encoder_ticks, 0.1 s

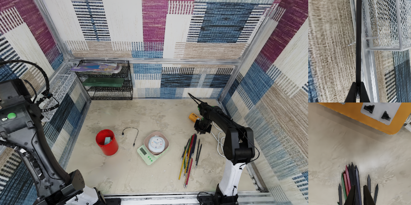R joints 3 116 91 -64 1 30, 388 -288 57, 1 -1 -100, -45 -89 1, 12. L joints 32 91 133 -82 -26 65, 245 550 447, 34 75 -57, -17 -55 -82, 5. Camera -70 57 872, 67 -4 -74, -3 -100 2
2085,3365,3083,1322,2058,2387,12,2418,3079,3564,1120,1748,2791,5

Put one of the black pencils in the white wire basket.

2085,3365,3083,1322,2058,2387,12,2389,3162,3646,1039,1663,2841,0
